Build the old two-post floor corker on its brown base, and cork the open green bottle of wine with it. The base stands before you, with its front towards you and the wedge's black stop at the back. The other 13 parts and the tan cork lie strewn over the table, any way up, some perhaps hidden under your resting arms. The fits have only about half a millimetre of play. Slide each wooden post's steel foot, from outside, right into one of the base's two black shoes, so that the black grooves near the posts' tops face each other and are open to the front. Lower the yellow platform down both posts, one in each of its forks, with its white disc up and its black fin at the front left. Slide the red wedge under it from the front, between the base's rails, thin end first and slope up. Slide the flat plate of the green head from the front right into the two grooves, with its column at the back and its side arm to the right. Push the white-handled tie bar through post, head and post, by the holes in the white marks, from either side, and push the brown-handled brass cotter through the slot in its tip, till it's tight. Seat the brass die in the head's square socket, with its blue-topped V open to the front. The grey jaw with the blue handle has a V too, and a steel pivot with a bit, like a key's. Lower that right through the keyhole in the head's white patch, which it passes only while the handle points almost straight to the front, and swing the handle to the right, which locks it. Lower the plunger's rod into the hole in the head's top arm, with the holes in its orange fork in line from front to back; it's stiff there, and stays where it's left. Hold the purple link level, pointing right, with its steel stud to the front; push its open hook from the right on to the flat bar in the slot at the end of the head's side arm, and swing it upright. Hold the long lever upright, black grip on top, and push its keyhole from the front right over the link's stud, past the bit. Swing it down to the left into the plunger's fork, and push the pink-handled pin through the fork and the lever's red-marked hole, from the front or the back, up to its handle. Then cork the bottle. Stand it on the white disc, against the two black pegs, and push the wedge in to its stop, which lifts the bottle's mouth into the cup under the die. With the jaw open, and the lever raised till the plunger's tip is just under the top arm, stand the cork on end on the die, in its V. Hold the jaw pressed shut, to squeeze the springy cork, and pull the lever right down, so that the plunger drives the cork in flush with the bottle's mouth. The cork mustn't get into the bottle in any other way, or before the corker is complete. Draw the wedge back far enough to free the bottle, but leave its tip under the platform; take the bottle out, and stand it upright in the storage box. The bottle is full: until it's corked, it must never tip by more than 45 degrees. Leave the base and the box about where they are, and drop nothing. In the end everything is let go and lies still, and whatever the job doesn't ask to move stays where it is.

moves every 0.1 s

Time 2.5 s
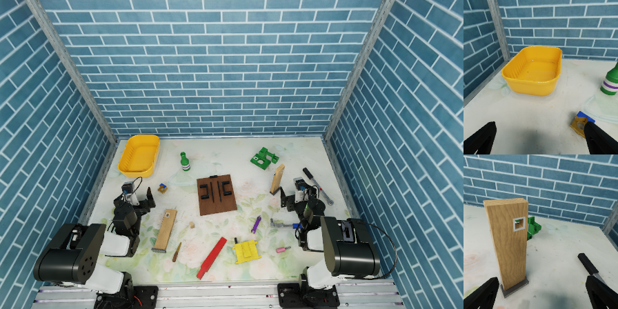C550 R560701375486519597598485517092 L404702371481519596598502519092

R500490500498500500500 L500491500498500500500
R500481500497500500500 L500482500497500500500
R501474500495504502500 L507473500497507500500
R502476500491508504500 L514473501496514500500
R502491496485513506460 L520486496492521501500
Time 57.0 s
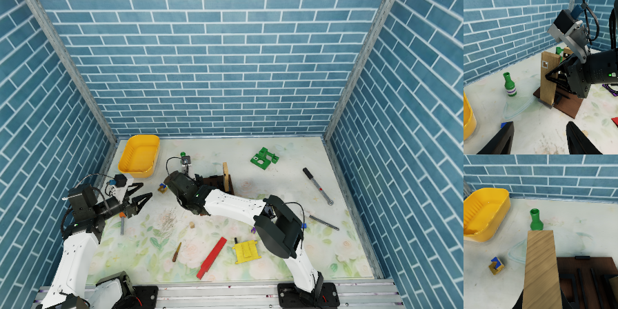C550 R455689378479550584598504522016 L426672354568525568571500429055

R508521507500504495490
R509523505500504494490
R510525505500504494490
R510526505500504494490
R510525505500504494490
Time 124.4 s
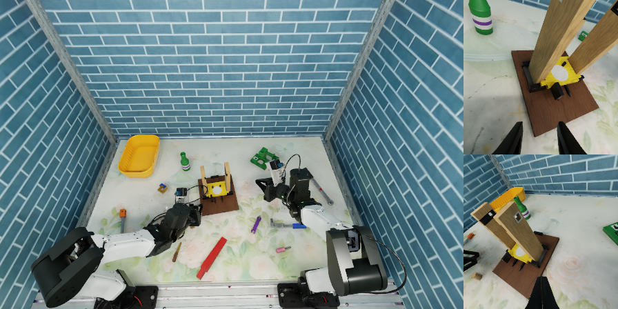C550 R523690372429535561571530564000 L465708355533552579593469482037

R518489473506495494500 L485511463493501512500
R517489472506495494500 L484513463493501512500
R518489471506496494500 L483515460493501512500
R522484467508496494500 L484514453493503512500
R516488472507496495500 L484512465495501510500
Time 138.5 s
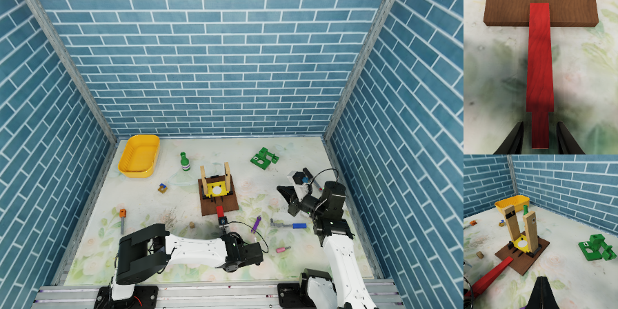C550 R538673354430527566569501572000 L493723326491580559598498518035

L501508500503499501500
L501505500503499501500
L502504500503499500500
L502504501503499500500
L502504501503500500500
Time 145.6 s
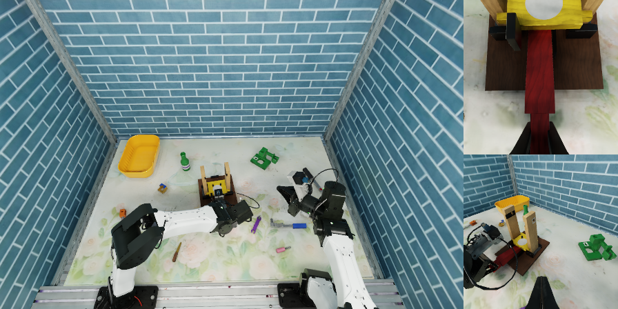C550 R538673354430527566569501572000 L488719349491584553599501517016

L503509504
L502506502
L502503501
L501502500
L501502499
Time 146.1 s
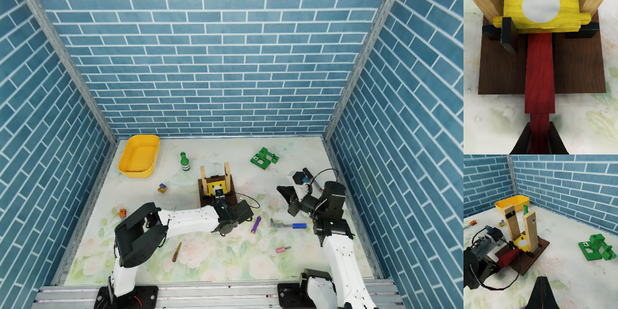C550 R538673354430527566569501572000 L489721350490584553599501516016

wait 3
L500499500
L500499501
L500499501501500500526
L500499501501500500526
L499499500501500500522
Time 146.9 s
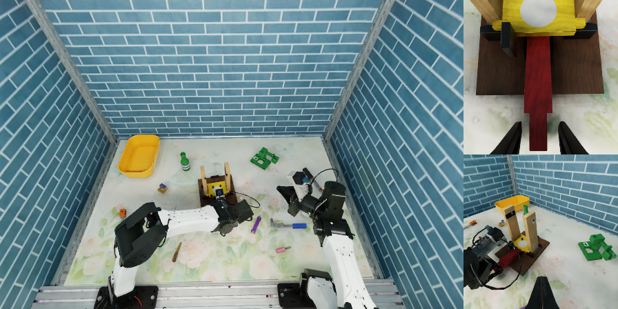C550 R538673354430527566569501572000 L489721350491584553599500516040

L498499500
L497500499
L497500499
L497500499
L497500499
L497500499
L497500499
L498500499
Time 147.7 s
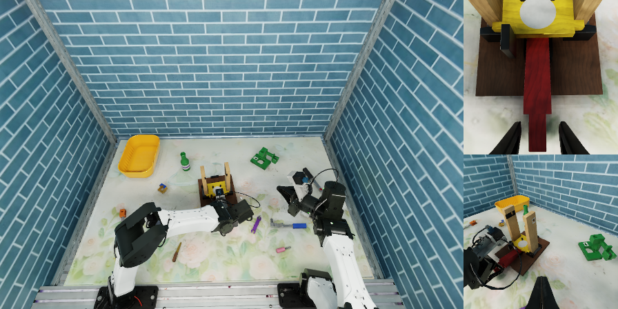C550 R538673354430527566569501572000 L489721351491584554599500517040

L498500499
L498500498
L498501498
hold
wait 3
R502503513496508499500 L500495498
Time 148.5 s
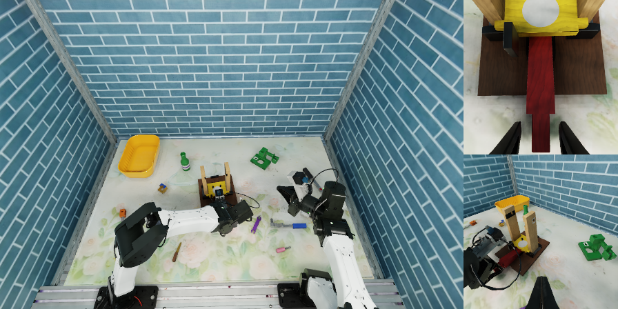C550 R538674355431527567570502572000 L489721350490584553599501517040

R504507525492515498500 L501492496
R505508535490521498500 L501489494
R508503540491526498500 L502485494
R511499541493529498540 L505479492
R512497542494531499540 L506475491501499497500
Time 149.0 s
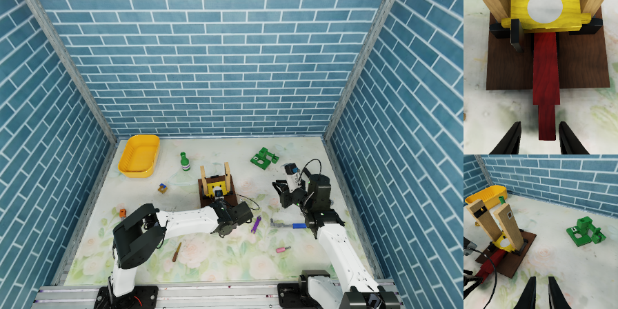C550 R538680365448541575584508554026 L488719348489584553599503516040

R512497540494531499531 L507464489501500497500
R512498538495530500507 L507455488502501497500
R511495530497524500500 L505459490502500497500
R510495529498524500500 L496458496504506495500
R507496530498524500500 L486460502505511495500
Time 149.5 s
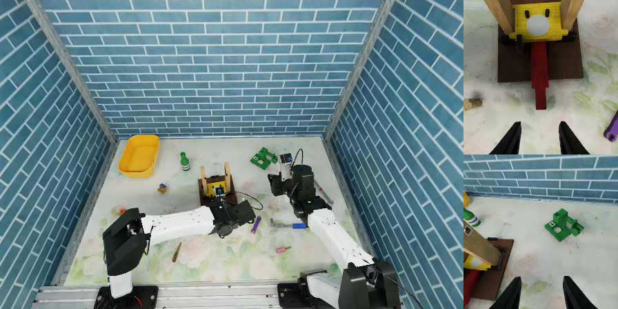C550 R539683376471550582596510528045 L488706344493583555599500511040

R503496526498521500500 L485466504505512495500
R503498527497523500500 L483467510507515494500
R504500528496525500500 L482472514508518493500
R504499522497520500500 L487482511506516495500
R504503522497522499500 L490478511507519493500
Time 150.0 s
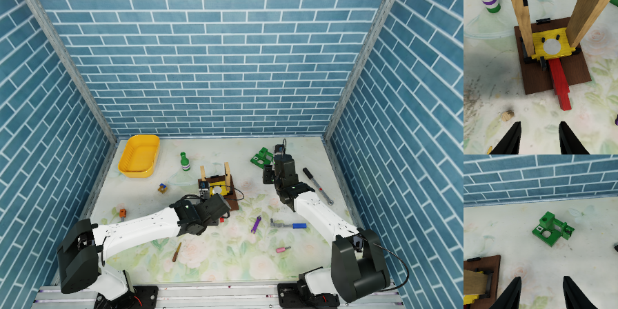C550 R537685386491556583599509505045 L476696346505579561600497496040

R504506522496525499500 L492477511508523491500
R500508527496527498500 L482477511510525490500
R500510527495529498500 L479472513512526489500
R505507517497524498500 L494475511510522490500
R506507516497524497500 L496475510511524490500
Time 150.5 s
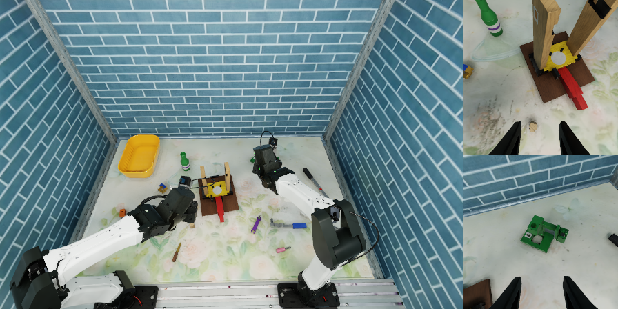C550 R534689397514561578597506478045 L462690349523573565596492475040

R506510516497526497500 L494475510513525489500
R504507514498520497500 L496480507511521490500
R501512516498521497500 L493474507514522489500
R501513518498522496500 L493471507517524489500
R499508517499518496500 L496476505514520490500
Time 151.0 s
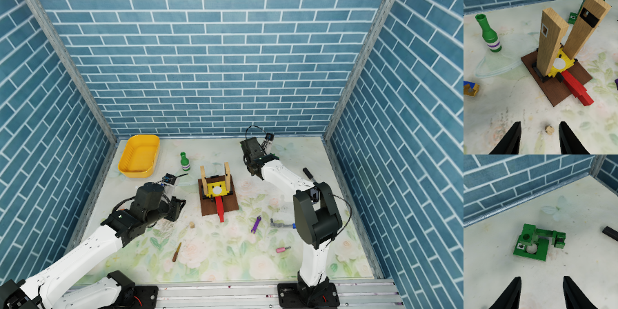C550 R533693406532563571590504456045 L450687351538564567591489459040

R499515518499516496500 L496473504516519491500
R501519518499516495500 L500472503517521491500
R499519525500516496500 L494474503516519491500
R499526526500512496500 L489472504518517491500
R500529523499508496500 L489471503519518491500
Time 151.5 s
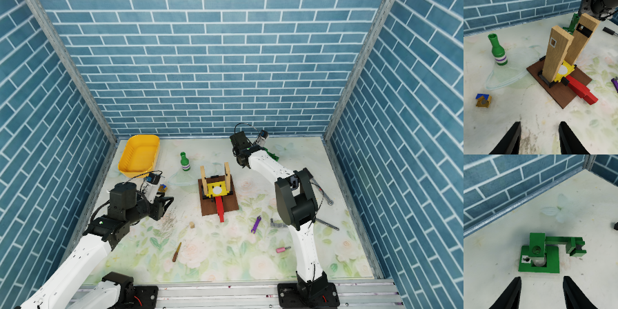C550 R530701417543563565582503443045 L441683353549553569585489448040

R502524518499505496500 L493474502518517493500
R503514511500504496500 L493474502518517493500
R504505504500503496500 L494474501518517494500
R505499501501503497500 L492475501518516494500
R505498501501503497500 L494476500517515495500
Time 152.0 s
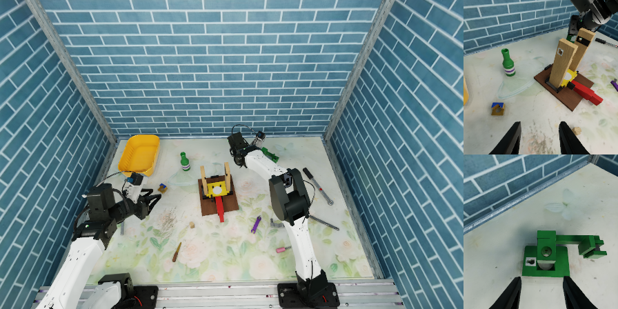C550 R528706421543563564582502443045 L431679354556542571581491441040

R506499500501503497500 L499478499516515496500
R506500500501503497500 L501480499514513496500
R505500500500503497500 L501482499513512497500
R504501500 L501483499512511497500
R502502500 L500484499511510497500
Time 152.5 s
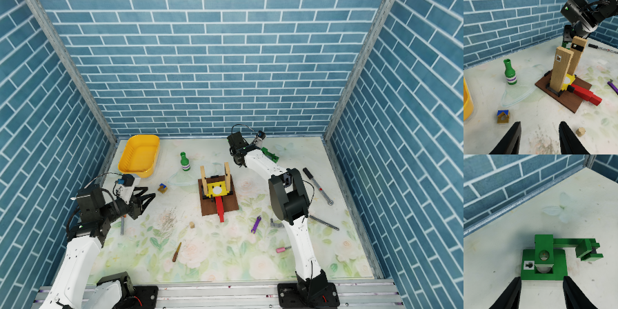C550 R530706421546561564581501441045 L428677354562534571577495436040

R502503499 L500484499511509497500
R501502499 L500484499511509497500
L503486499509508498500
L505487499508508498500
L506488499507507499500
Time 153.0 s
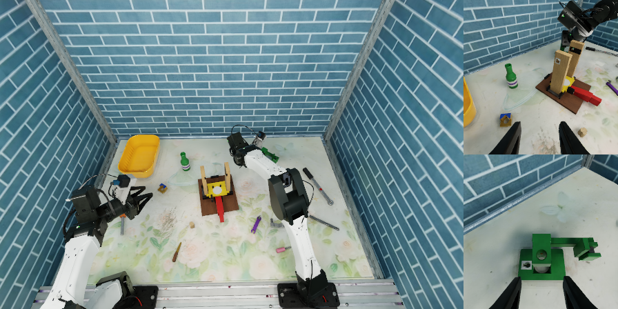C550 R530706421547562563580499440045 L426675353564531571575496434040

L505489500507507499500
L505489500506506498500
L505489500506506498500
L504490500505505498500
L503492500504503499500
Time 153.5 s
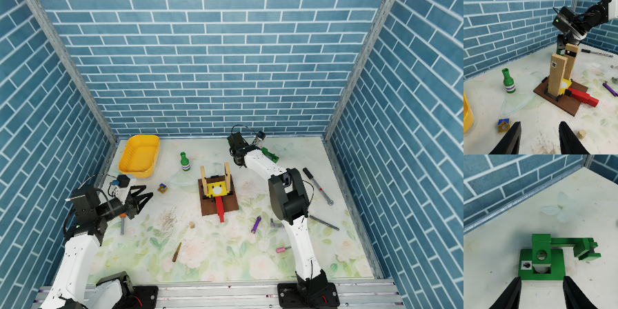C550 R530706421547562563580499440045 L427674353567527569572498431040

L502494500503502500500
L501496501
L500498500
hold
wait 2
R503504507
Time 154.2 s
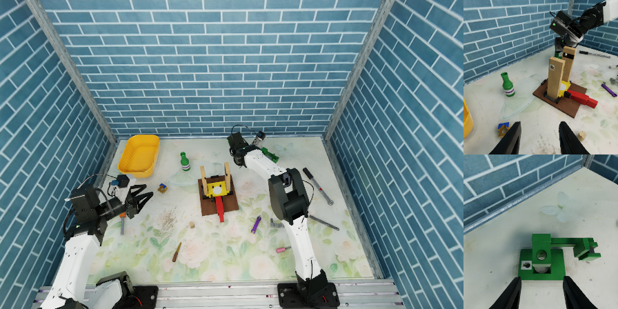C550 R530706421547562563580499440045 L428673353568526568571500429040

R506507512501501500500
R507509514
R507511512
R505508510
R502505509
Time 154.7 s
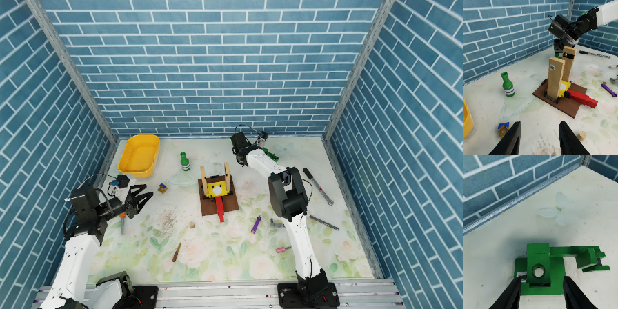C550 R534710424549561562578499438045 L428673353568526568571500429040

R501504509
R499503508
R500504507
R500505507
R500505507
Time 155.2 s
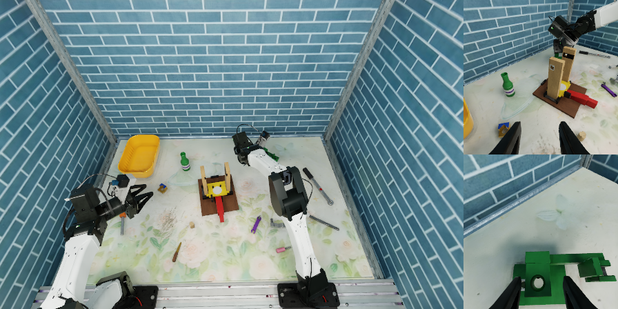C550 R536711426550560562578499438045 L428673353568526568571500429040

R499505505
R497505504
R495503503
R495503502
R495503502
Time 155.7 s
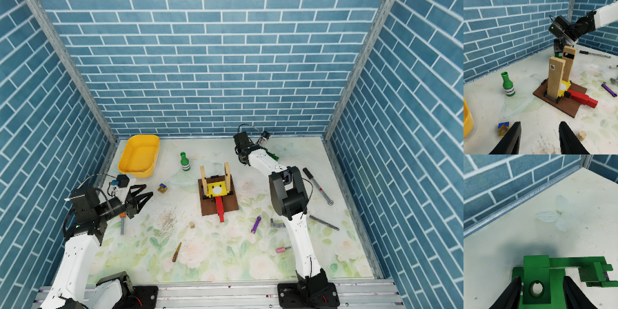C550 R536711427550560562578499438045 L427673353568526568571499430040

R495503502
R496503502
R497503501
R498502500
hold
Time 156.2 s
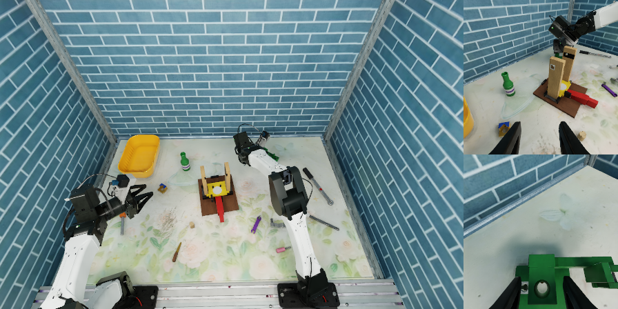C550 R535712428548561563580500439045 L427673353568526569571499430040

hold
R500500499500501499460
R500501499500501499460
R501500499500501500476
R502500500500501500477
R501500499500501499477
R500500499500501499477
hold
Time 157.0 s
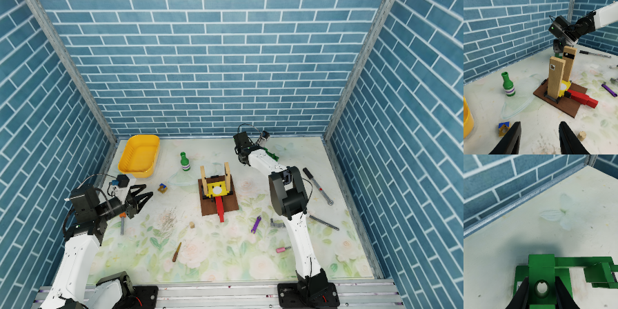C550 R535712428548561563580500439024 L427673353568526569571500430040

R502500500
R502500499
R502500499
hold
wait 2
R501494499
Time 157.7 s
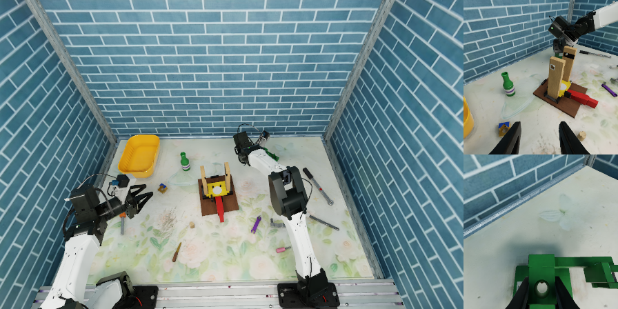C550 R536712428549561563579500439024 L427673353568526569571500430040

R501487498499500499490
R501475498498500499490
R502464498498499499490
R493450489501495500490
R485444477502492501490
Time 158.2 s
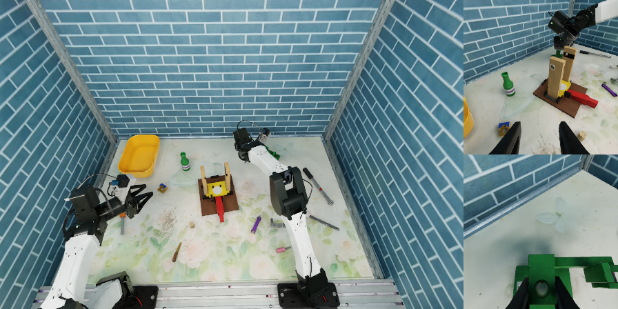C550 R536708426550563560579495439024 L427673353568526569571500430040

R482446465502489501490
R477444461503487503490
R477448460504487504490
R482460474505489504490
R484467474504490504490
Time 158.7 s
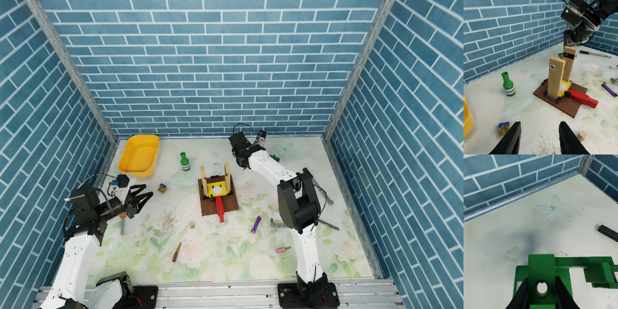C550 R531697410544564563585492449024 L427673353568526569571500430040

R483470472504489504490
R481469464503488504490
R482466474505489505490
R481464474505489505490
R482468471504489505490
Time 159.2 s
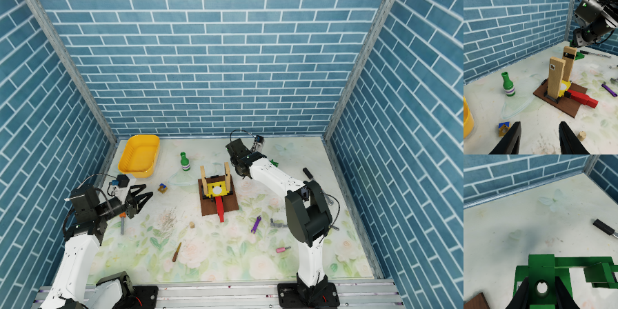C550 R527693398538565566590490458024 L427673353568526569571500430040

R482473465503488504490
R479473461503486504490
R478472460503486504490
R478473459503485504490
R476473460502485505490
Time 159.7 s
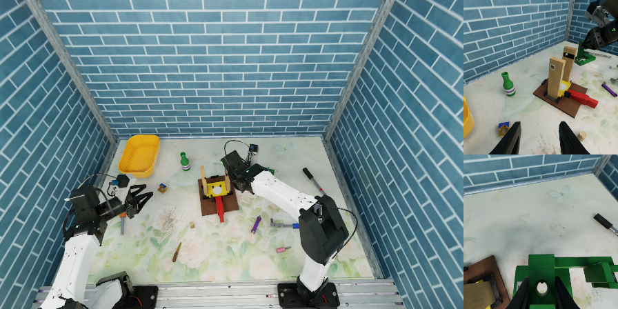C550 R520688382528565570595490472024 L427673353568526569571500430040

R475475460502484505490
R476477464502485504490
R473478465503484505490
R470477467503483505490
R469477469503483506490
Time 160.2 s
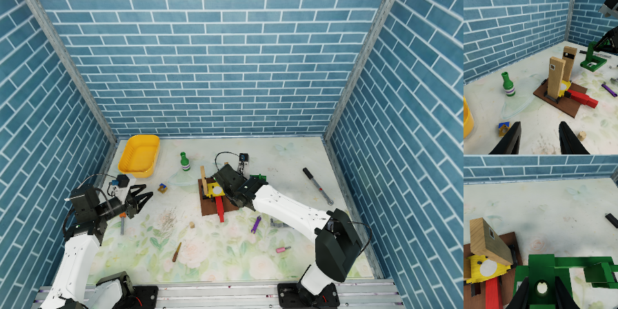C550 R509683369514565575599491490024 L427673353568526569571500430040

R465476473504483507490
R463476476504483507490
R460476478504482508490
R469478485504486508490
R466476494504487509490
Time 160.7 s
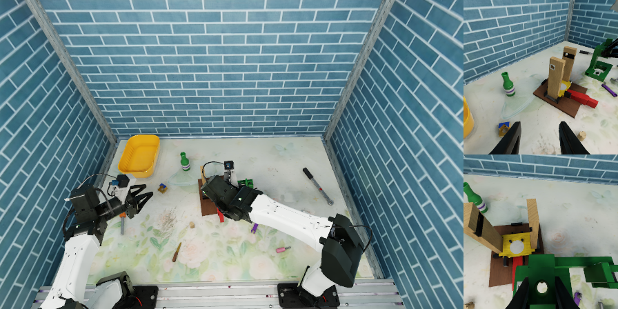C550 R498681360500565576599492508024 L427673353568526569571500430040

R464475501505488509490
R463475503505488509490
R465478510504490509490
R472481514503492508490
R476481516503493508490
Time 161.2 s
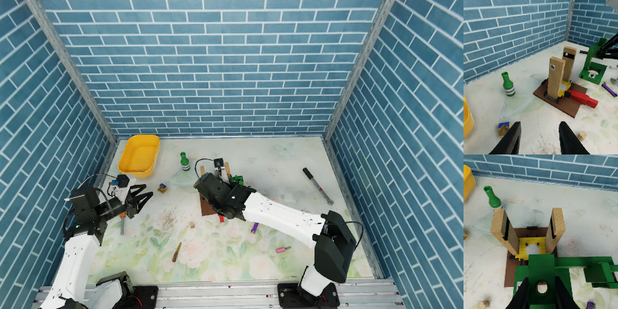C550 R489679362492564576599494516024 L427673353568526569571500430040

R481480513503494508490
R486480513503495508490
R487480512504496507490
R488481513504496507490
R488482512504496507490
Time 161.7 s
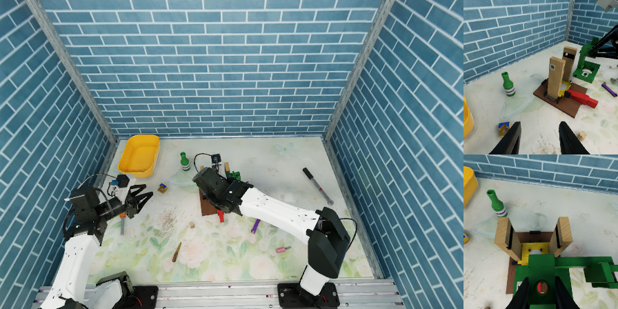C550 R487679366491564576598494517024 L427673353568526569571500430040

R489481513503496508490
R488480513504497508490
R488479510504497508490
R488480506504496508490
R489481504504496508490
